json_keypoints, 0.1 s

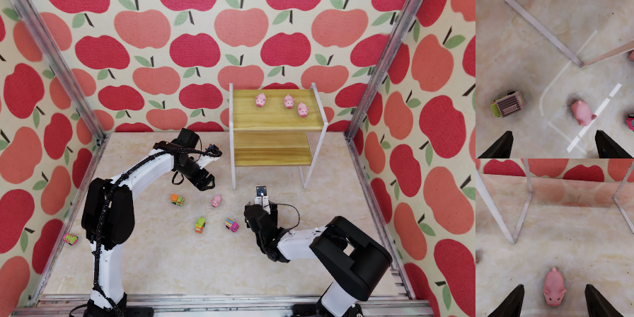R 341 -124 72, 88 2 -47, 3 -100 3, 63. L 436 70 95, 21 -39 -90, -76 -64 10, 83. Camera -110 -40 890, 63 -1 -78, -2 -100 0
{"right": {"points": [235.3, -125.9, 128.3, 340.1, -82.7, 71.1, 342.7, -165.3, 73.3]}, "left": {"points": [411.3, 116.7, 202.5, 397.0, 37.1, 100.0, 474.9, 103.5, 89.3]}}

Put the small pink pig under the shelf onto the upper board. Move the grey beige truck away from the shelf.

{"right": {"points": [232.1, -128.7, 109.0, 338.3, -84.9, 54.5, 340.2, -168.8, 55.5]}, "left": {"points": [434.7, 121.1, 211.1, 438.2, 49.2, 102.0, 497.4, 134.0, 97.2]}}
